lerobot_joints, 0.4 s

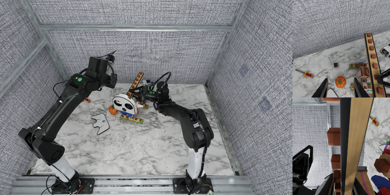R joints 22 111 72 40 -54 90, 428 18 247, 23 97 0, 0 0 -100, 27. L joints -28 99 113 -50 -15 0, 440 117 354, 81 -14 -57, -27 -95 -15, 41. Camera -128 -60 869, 64 -1 -77, 0 -100 1
{"right_j1.pos": 22.1, "right_j2.pos": 111.1, "right_j3.pos": 72.0, "right_j4.pos": 39.8, "right_j5.pos": -54.4, "right_j6.pos": 90.1, "right_grip.pos": 28, "left_j1.pos": -27.8, "left_j2.pos": 98.6, "left_j3.pos": 112.8, "left_j4.pos": -49.8, "left_j5.pos": -14.9, "left_j6.pos": -0.2, "left_grip.pos": 44}

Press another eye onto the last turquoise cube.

{"right_j1.pos": 22.2, "right_j2.pos": 110.7, "right_j3.pos": 71.8, "right_j4.pos": 39.7, "right_j5.pos": -56.8, "right_j6.pos": 90.0, "right_grip.pos": 0, "left_j1.pos": -22.5, "left_j2.pos": 107.6, "left_j3.pos": 117.6, "left_j4.pos": -53.9, "left_j5.pos": -11.0, "left_j6.pos": -0.7, "left_grip.pos": 45}
